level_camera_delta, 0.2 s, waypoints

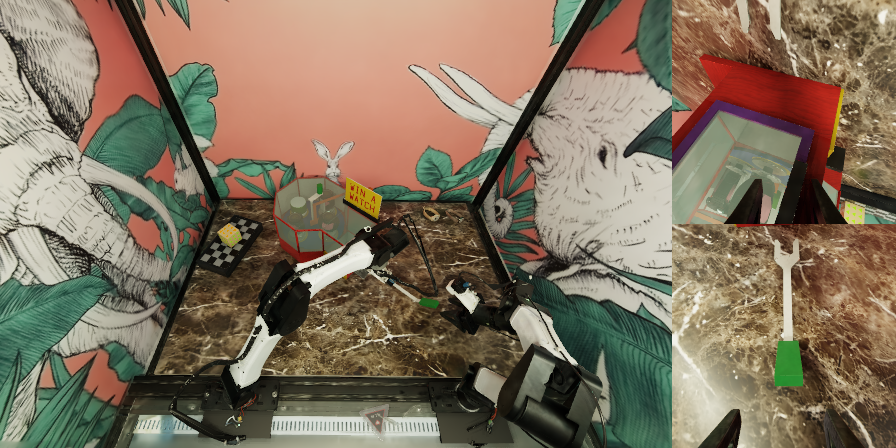R 348 788 338, -57 67 48, 66 3 75, 54. L 77 742 482, -18 82 54, -61 33 -72, 31. Camera 874, 1 76 65, 100 -1 0

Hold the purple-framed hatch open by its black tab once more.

R506472496503498499501 L502488488499500500501
